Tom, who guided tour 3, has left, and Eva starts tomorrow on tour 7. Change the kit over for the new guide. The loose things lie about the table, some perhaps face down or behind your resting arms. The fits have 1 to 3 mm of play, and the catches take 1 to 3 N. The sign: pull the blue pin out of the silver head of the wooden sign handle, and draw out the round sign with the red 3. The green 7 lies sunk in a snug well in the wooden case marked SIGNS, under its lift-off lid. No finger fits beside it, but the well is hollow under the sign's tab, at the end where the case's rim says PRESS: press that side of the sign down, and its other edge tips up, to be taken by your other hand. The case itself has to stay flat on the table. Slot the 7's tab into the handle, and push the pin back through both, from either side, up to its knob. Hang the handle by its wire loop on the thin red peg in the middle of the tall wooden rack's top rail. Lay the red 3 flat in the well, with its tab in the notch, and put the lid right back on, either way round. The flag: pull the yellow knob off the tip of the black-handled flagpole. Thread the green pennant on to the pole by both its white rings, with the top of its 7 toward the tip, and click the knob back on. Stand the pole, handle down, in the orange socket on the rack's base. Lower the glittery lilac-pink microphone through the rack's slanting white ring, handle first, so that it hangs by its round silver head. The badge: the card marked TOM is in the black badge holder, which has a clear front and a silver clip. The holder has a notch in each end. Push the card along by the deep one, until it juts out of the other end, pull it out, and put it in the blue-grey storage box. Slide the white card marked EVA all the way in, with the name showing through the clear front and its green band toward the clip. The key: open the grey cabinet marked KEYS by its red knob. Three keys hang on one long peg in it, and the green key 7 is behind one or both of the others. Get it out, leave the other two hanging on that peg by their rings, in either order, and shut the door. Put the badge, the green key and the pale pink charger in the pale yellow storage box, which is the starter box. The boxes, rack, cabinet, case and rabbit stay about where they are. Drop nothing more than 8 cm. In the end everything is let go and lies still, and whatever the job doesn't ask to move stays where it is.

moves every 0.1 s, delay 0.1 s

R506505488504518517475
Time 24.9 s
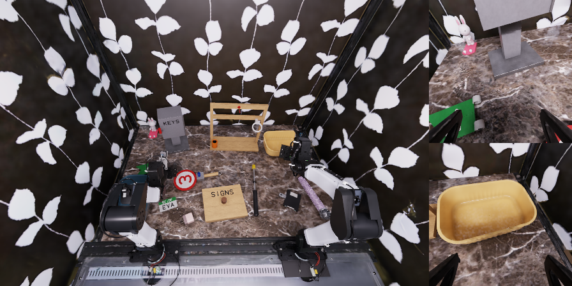C550 R606682393527557578596490474094 L437700382491542590599517502094

R512509477508535534475
R517516463507546540486
R520518454505551540500
R520518448501549534500
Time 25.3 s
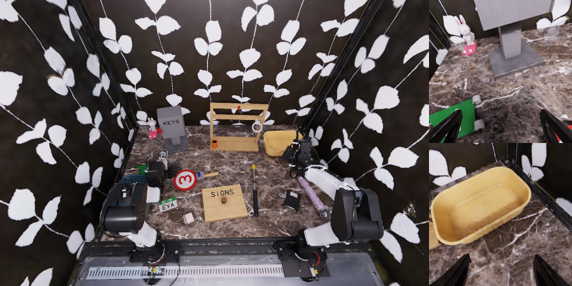C550 R608687385532564570581520445070 L437700382491542590599517502094

R521520444497547530500
R521518446497545528500
R521514449498544526500
R519510454501543526500
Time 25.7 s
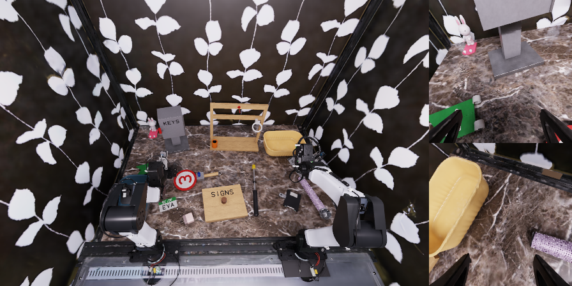C550 R614692372538577551542535416070 L437700382491542590599517502094

R516507458503542526500
R511506462504540528500
R507507464504538530500
R503508466504537532500
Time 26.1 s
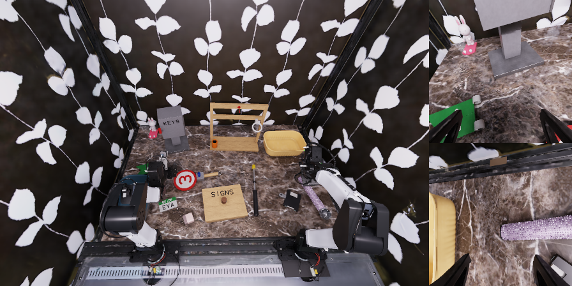C550 R620696360535586538496541409070 L437700382491542590599517502094

R500507468504536534500
R498507470504535535500
R498506470504534535500
R499505471505534534500
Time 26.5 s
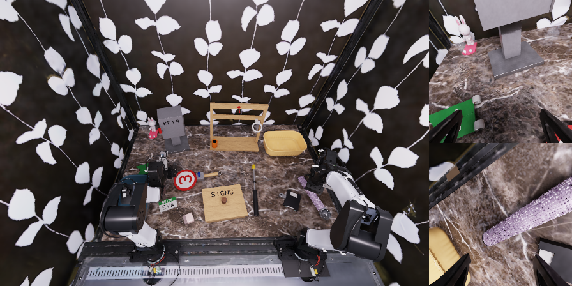C550 R623698352518593531451536421070 L437700382491542590599517502094

R501504471504533533500
R502506469504533532500
R503507468503533532500
R505510465501533530500
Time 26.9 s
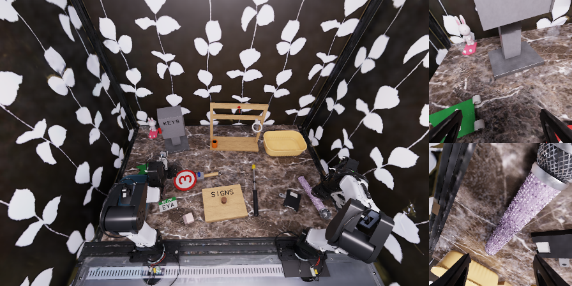C550 R629700343502594533417520447070 L437700382491542590599517502094

R509512464499532528500
R505512472497520518500
R500509481495509509500
R493504491496501504500
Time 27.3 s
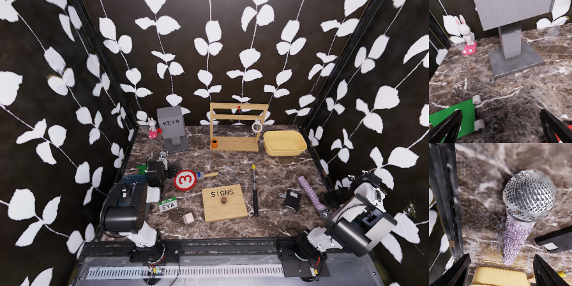C550 R636702335495594533404505471070 L437700382491542590599517502094

R492503494496500503500
R492503494497500503500
R492503494497500503500
R492503494497500503500
R492503494497500503500
R493502495497500503500
R494501496498500502500
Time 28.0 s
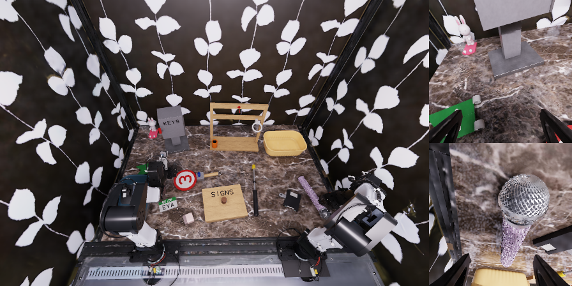C550 R634703334493595532404503471070 L437700382491542590599517502094

R497501497
R499500498
hold
hold
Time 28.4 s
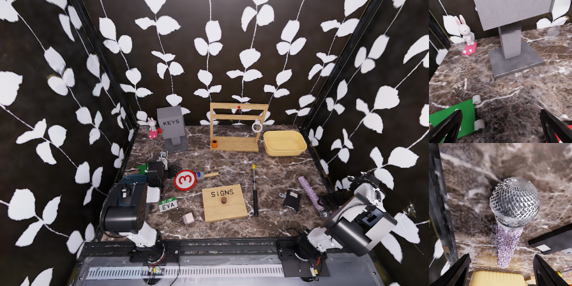C550 R633703334492595530404501471070 L437700382491542590599517502094

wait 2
R498510500500501499500
R494520499501502499500
R495526501
R502523505503501496500
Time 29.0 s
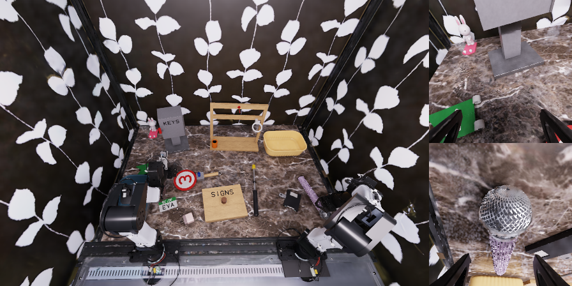C550 R630709331490595528404498472070 L437700382491542590599517502094

R508519509504501495500
R509520508503501496500
R505516505
R503510503500500500500
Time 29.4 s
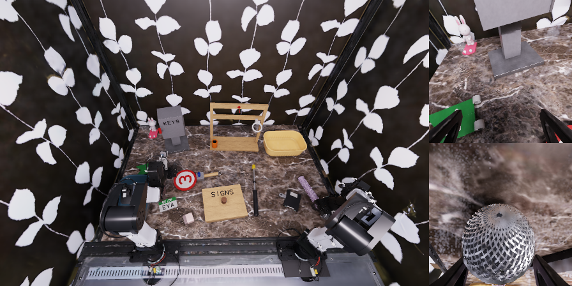C550 R630715332492595530404501473070 L437700382491542590599517502094

R503504503
R503502503
R503501503
R503501503
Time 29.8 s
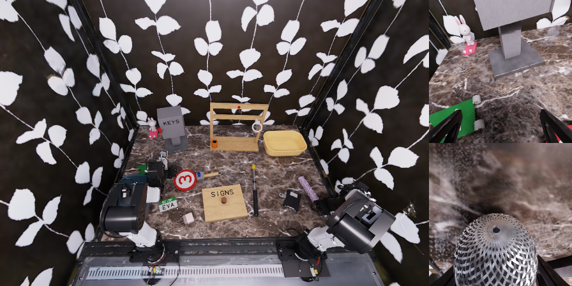C550 R630716332492595530404500473070 L437700382491542590599517502094

R503500503
R502500503
R502499502
R502498502
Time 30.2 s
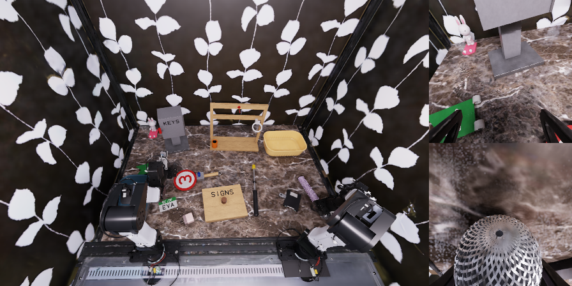C550 R630716332492595530404500473070 L437700382491542590599517502094

R502498501
R502499501
hold
hold
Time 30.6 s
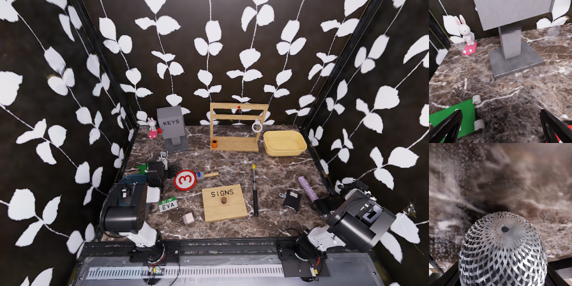C550 R631716333492595530404501473070 L437700382491542590599517502094

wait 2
R500499500500500500460
R500500500500500500460
R500500500500500500472
R500500500500500500489
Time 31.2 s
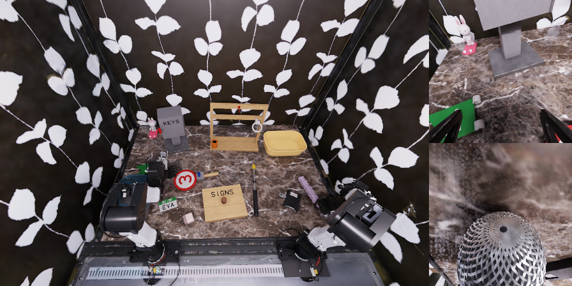C550 R631716333492595530404501473035 L437700382491542590599517502094

R500500500500500500489
R500500500500500500489
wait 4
R498488498 L527489503506508496500
R495477496499500502490 L553479506511517492500
R494466497499498501490 L576463508519524488500
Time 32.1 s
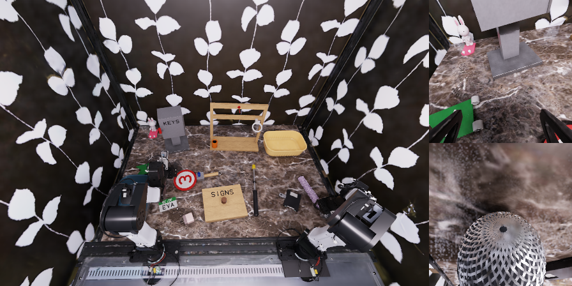C550 R631714332492596529404500473035 L442699382497540592599515496094

R493459500500497500490 L584451510525528485500
R487459507503487494490 L585446508527528483500
R480460514506478489490 L585442506528529482500
R474461521508467483490 L586442504526530482500
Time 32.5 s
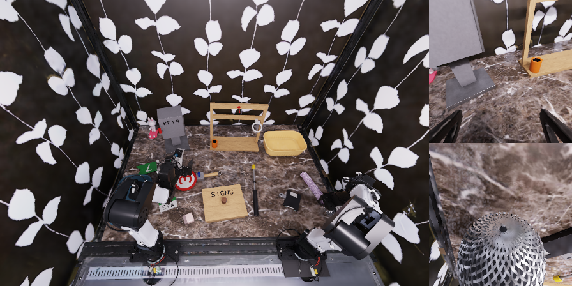C550 R629702335495595531407507464035 L469690385529521594595506470094

R474459526511461478490 L585442504525531482500
R475459528511456475490 L584449501522530483500
R477458530512455473490 L582457499520530485500
R478458530512455472490 L580465500517528486500
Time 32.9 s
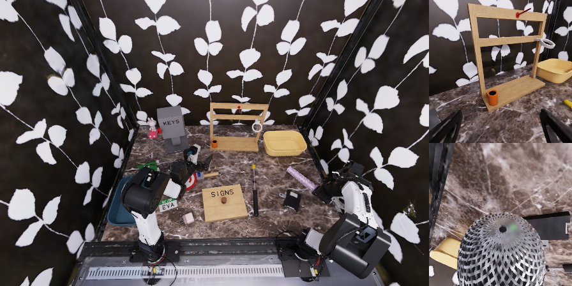C550 R619691343499592540434529431035 L496679388557496582582501443094

R479457530512457471490 L578470502515527487500
R479455530513459470490 L551482503509517491500
R479453532515460469490 L525493502503508496500
R480452533516460469490 L505497500500502498500
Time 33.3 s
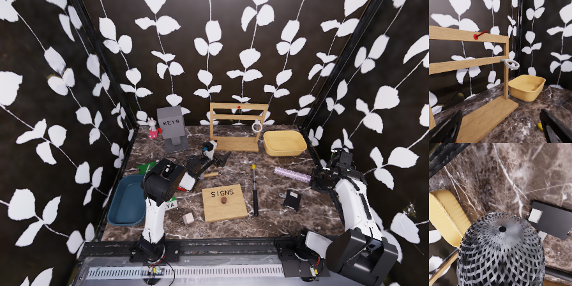C550 R610680351501587549480548415035 L516674390572483568569501427094

R480450536518461468490 L500497501
R480446539520461468490 L500497501
R478444541522461467490 L500497501
R477442542523461467490 L500497501
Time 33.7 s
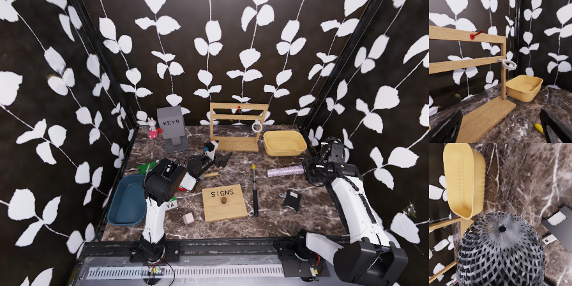C550 R601668359500580560529558424035 L516674390572483568569501427094

R476443543524462467490 L500497501
R475442544525463467490 L500497501
R474440544526464467490 L500497501
R473436544528464467490 L500497501
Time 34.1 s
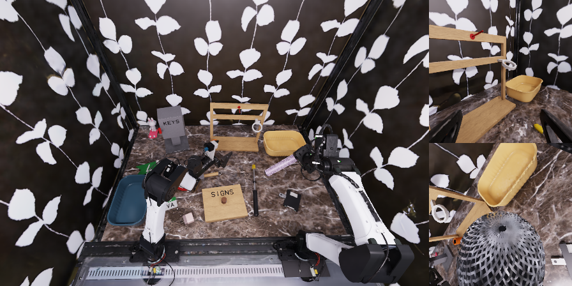C550 R592657369494570572570554453035 L516674390572483568569500427094

R472433544529465467490 L500497501
R471432543531466467490 L500498501
R468430543532466467490
R466430541534467468490
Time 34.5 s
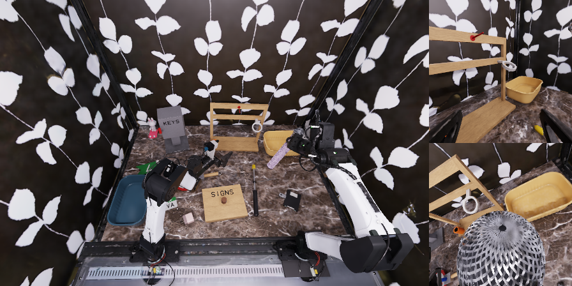C550 R584644380487557581593535491035 L516673390572482567569500427094

R464428540535468468490
R463430538534469472490
R462430536533470476490
R465440536528477485490
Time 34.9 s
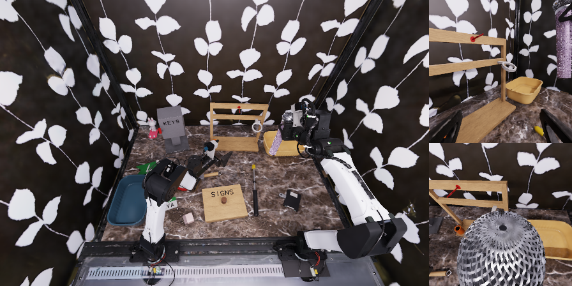C550 R574632392475544586597507525035 L516673390572482567569500427094

R467450536523483492490
R468463537517490499490
R470472538513494503490
R472476538511496504490
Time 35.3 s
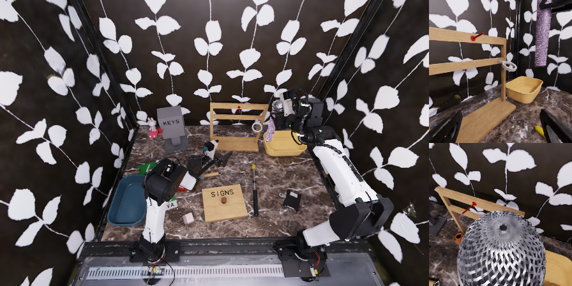C550 R565628403466539586593498538035 L516673390572482567569500427094

R474476538511498504490
R483473527512499504490
R490470515512500504490
R496468506512500504490
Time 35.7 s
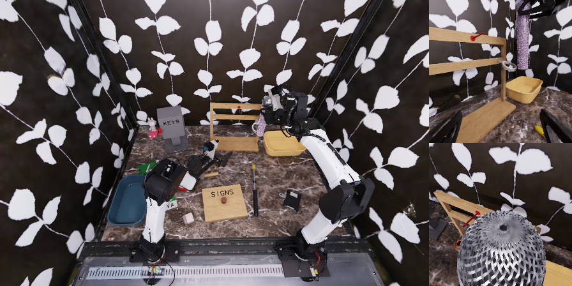C550 R559631411464540584592499540035 L516673390572482567568500427094

R497466504512500504490
R497466504512500504490
R497467504512500504490
R497470504511500504490
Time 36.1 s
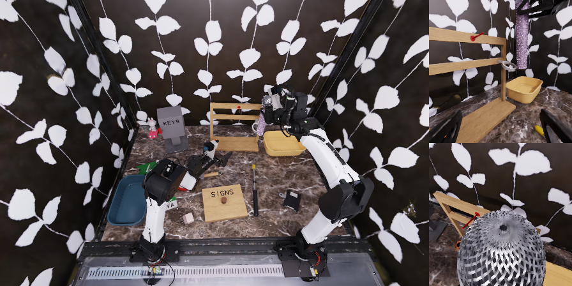C550 R559628412464537585592498540035 L516673390572482567568500427094

R497476502509500503490
R498482501507500502490
R499488500504500501490
R501492499
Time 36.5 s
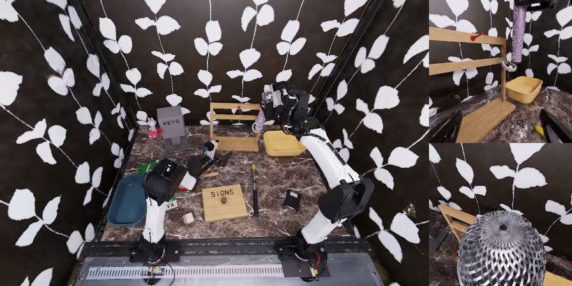C550 R558624413463531588592498540035 L516673390572482567568500427094

R501495498
R501498498
R501499498
R501499498
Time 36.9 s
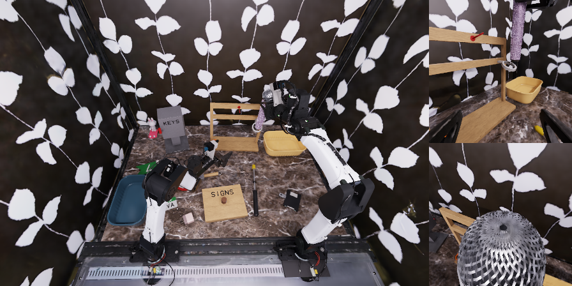C550 R558622413463530588592498540035 L516673390572482567568500427094

R501499498
R501499498
R501500498
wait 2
R500502499
R500503500
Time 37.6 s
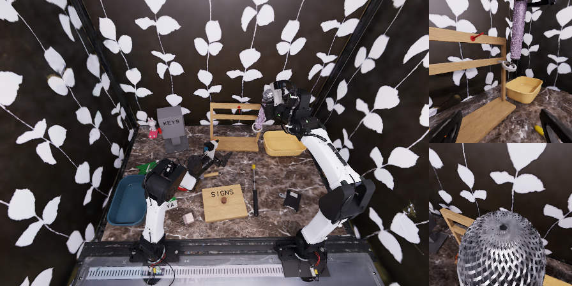C550 R558621413463529588592498540035 L516673390572482567568500427094

R500503500
R500502500
hold
hold
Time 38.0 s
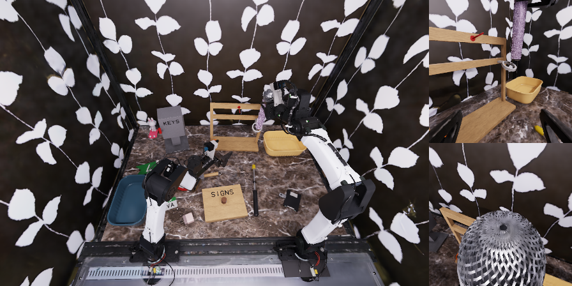C550 R558622412463530588592498540035 L516673390572482567568500427094

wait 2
R501505503
R501509506
R502512508
R502516510
R501519510
R501522511
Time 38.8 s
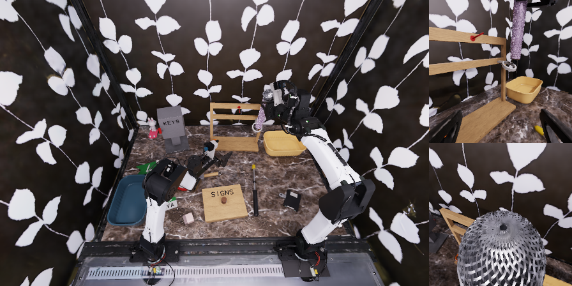C550 R558622413463529588592498539035 L516673390572482567568500427094

R501521512499500500490
R501519513500500501490
R501518515503500501490
R501519516504500500490
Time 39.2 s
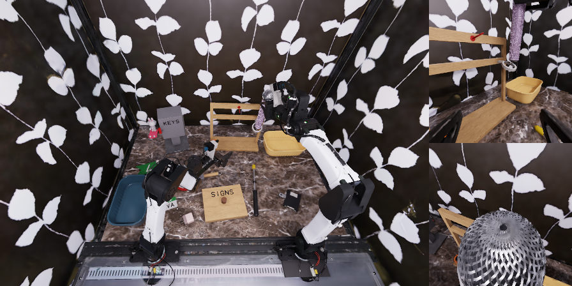C550 R558623414463527589592498539035 L516673390572482567568500427094

R501514514508500501490
R501506512513500501490
R501498505519500501490
R501487496525500502490
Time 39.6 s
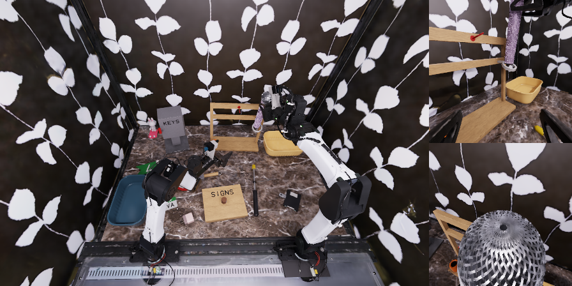C550 R558628416463520591592496539035 L516673390572482567568500427094

R501484488526500502490
R501481485527500501490
R502484485526500501490
R501488485526500500490
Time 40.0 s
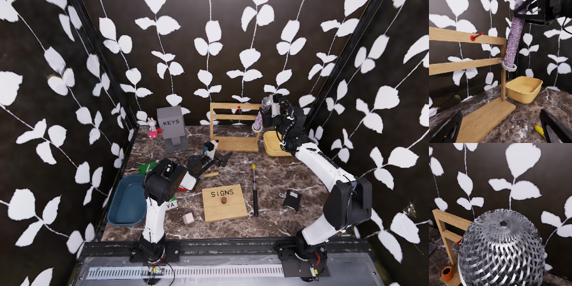C550 R559630413463506593592491538035 L516673390572482567568500427094

R500501486521500499490
R500514487516500498490
R500519492507500497490
R499521495500500497490
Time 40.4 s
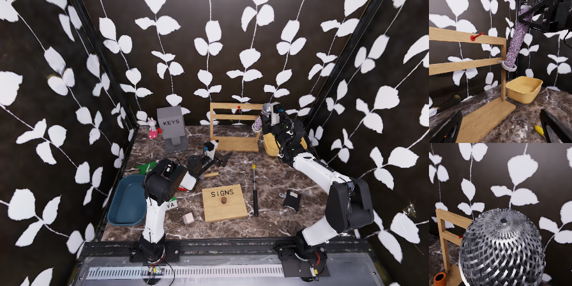C550 R559636409462495593592486537035 L516673390572482567568500427094

R499512498
R499509498
R499509498
R499509498
R499509498
R499509498
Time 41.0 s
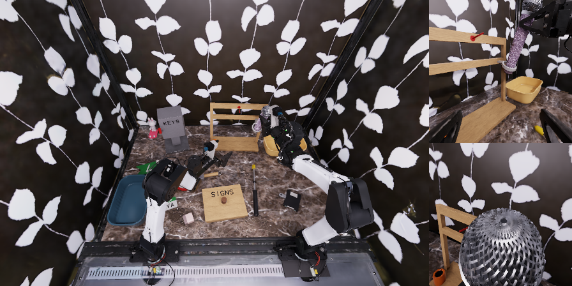C550 R559637409462496592592486537035 L516673390572482567568500427094

R499507499
R500506499
R500506500
R501505500
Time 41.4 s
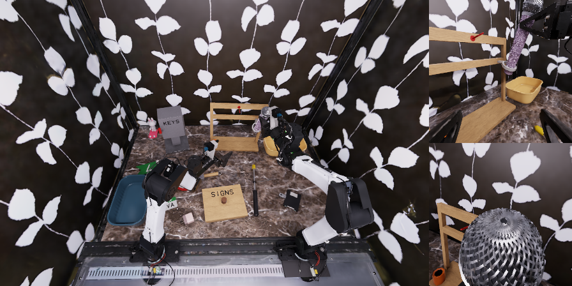C550 R558637409462495592592485537035 L516673390572482567568500427094

R501505500
R501505501
R501505501
R501504501
R501504501
R501504501
R501504501
R500504501
R500504500
R500503500
R500503500
R500503500
hold
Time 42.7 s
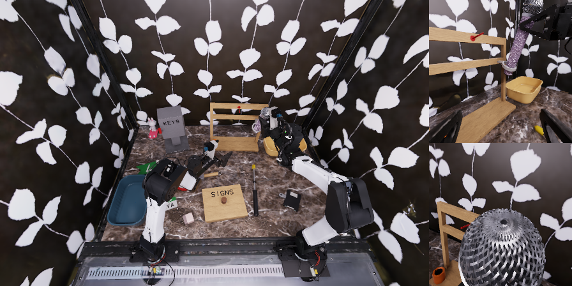C550 R558638409462496592592485537035 L516673390572482567568500427094

hold
hold
R500509505501500500490
R500517509502500501490
R500523513504500501490
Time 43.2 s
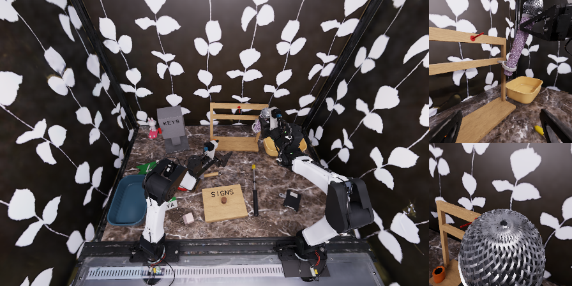C550 R559639409462496593592485537035 L516673390572482567568500427094

R499525517506499502490
R499522517508498503490
R499515516511498503490
R500511515512498504490
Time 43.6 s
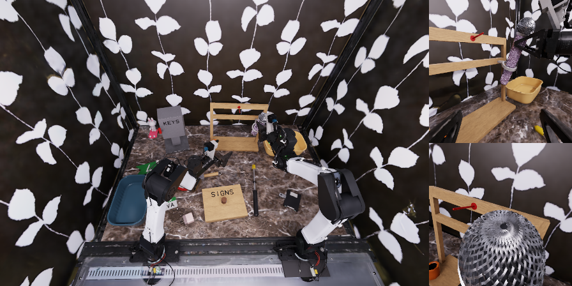C550 R559652414464497593592484536035 L516673390572482567568500427094

R499509514513497504490
R499513514510497504490
R499518515508497504490
R498512511505497503490
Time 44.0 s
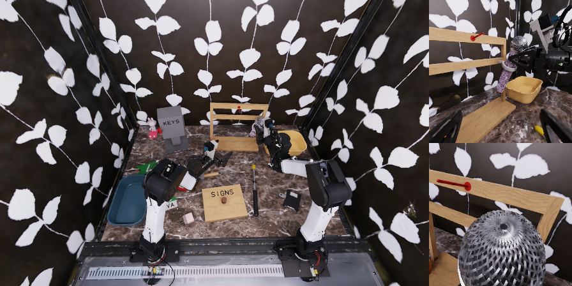C550 R559663418464495593592485535035 L516673390572482567568500427094

R497505507503497502490
R498499504502497502490
R498500504502497502490
R498499504502497502490
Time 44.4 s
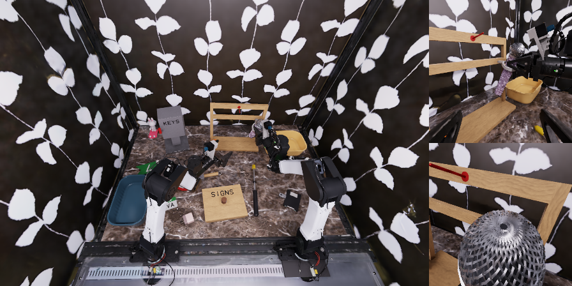C550 R559664419463494593592485535035 L516673390572482567568500427094

R498499504502497502490
R498499504502498502490
R498499504502498502490
R498500504502498502490
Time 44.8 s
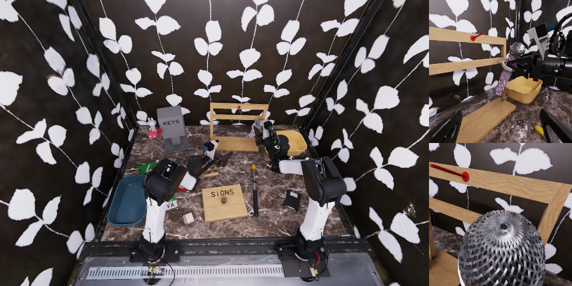C550 R558664419463493592592485536035 L516673390572482567568500427094

R498500504
R499501503
R500502502
R500502501
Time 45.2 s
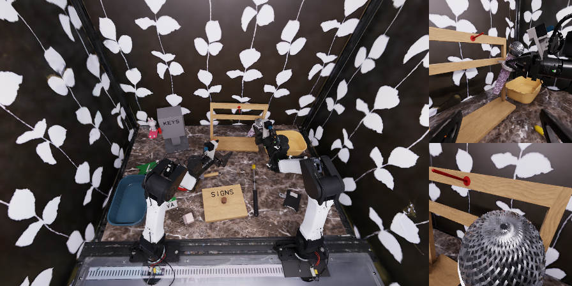C550 R558663420461490592592485537035 L516673390572482567568500427094

R500502501
R500502501
R500502501
R500502501
R501502500
R500502500
R500502500
R500502500
R500502500
R500502500
R500502500
R500502500
R500502500
R500502500
R500502500499500500529
R500502500499500500529
R500502500499500500520
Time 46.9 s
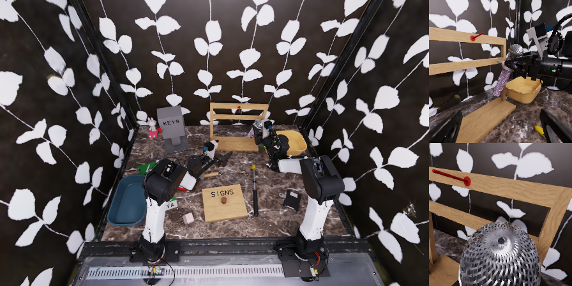C550 R558664420461492592591486538062 L516673390572482567568500427094

hold
R500496499
R500495499
R500495499
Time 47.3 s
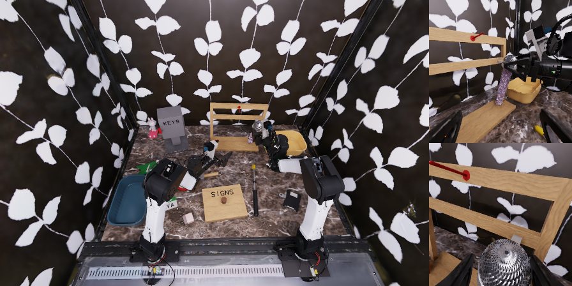C550 R558665420461493592591486538062 L516673390572482567568500427094

R500495499
R500495499
R500495499
R500496499
R500497499
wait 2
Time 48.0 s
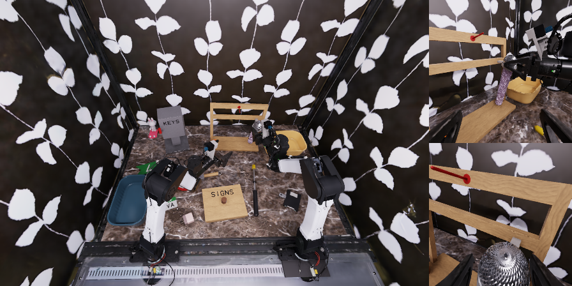C550 R558664420461492592591486538062 L516673390572482567568500427094

hold
hold
R506500484 L479516484484498512500
R512499469 L458533468469496523500
R515498456499500499500 L436547443454495533500
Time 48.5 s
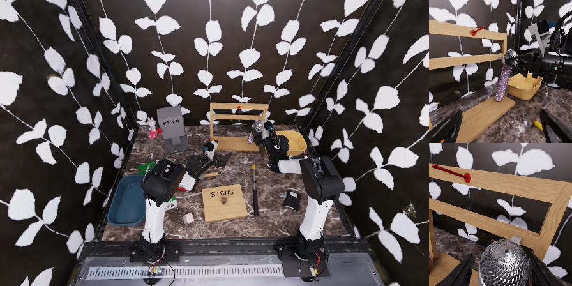C550 R559668417462495592592487537062 L510679387571498570570496429094

R514486452 L428551428448496537500
R497513443483496492500 L426562411442499540500
R483550434462493484500 L419578392434501545500
R474575416445490474500 L413568379434504546500
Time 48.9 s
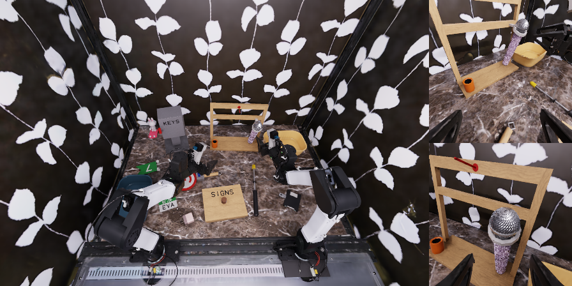C550 R562669400461507592591487540062 L492681372562539568576491436094

R470592400435488466500 L407542370438506545500
R476581401440490463487 L409508387451504540500
R481562404448493461487 L411487405461502536500
R481536409456492461492 L435478445480498525500
